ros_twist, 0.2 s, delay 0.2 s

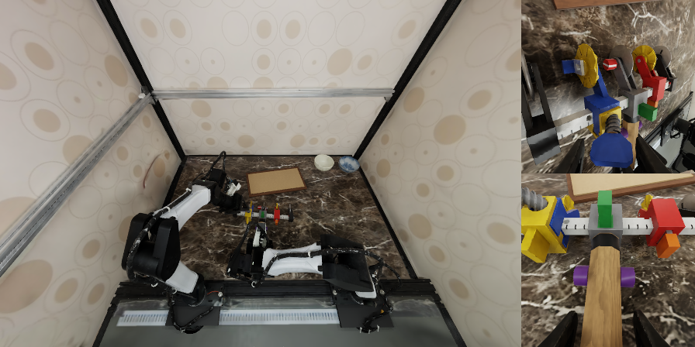R 193 61 55, 79 -6 -61, -9 -100 -2, 50. L 300 141 117, 6 -61 -79, -10 -79 61, 48. Camera -55 64 799, 63 -1 -77, -1 -100 0

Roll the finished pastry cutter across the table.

right_twist: {linear: {x: 0.000, y: -0.001, z: -0.002}, angular: {x: 0.00, y: 0.00, z: 0.00}}
right_gripper: {position: 0.050}
left_twist: {linear: {x: 0.000, y: 0.000, z: 0.000}, angular: {x: 0.00, y: 0.02, z: -0.01}}
left_gripper: {position: 0.043}
